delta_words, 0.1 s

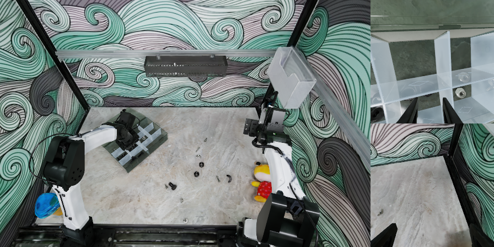R 320 621 506, 16 64 76, 98 0 -21, 92. L -294 812 550, -3 93 37, 72 -24 65, 31. Camera 866, -1 76 64, 100 1 0

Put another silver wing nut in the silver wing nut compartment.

R right 0 L right 10 up 63 near 13 cw 1 close 1
